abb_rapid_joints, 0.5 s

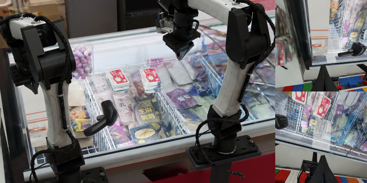R joints 14 79 77 -77 6 -7, 261 -183 620, 21 -6 -98, 34 -93 13, 0. L joints 13 90 74 -67 9 12, 298 272 561, 14 -12 -98, 0 -99 12, 0. Camera -874 312 1351, 78 -25 -58, -30 -95 0
T_ROB_R: MoveAbsJ [14.3,79.0,77.1,-76.7,6.2,-7.2], vmax, fine, tool0;
T_ROB_R: g_MoveTo 0.0;
T_ROB_L: MoveAbsJ [12.6,90.1,74.0,-67.5,8.5,12.1], vmax, fine, tool0;
T_ROB_L: g_MoveTo 0.0;

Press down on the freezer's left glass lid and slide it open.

T_ROB_R: MoveAbsJ [24.2,87.5,71.5,-71.0,9.0,-4.6], vmax, fine, tool0;
T_ROB_L: MoveAbsJ [13.4,97.4,65.7,-56.6,10.5,13.6], vmax, fine, tool0;
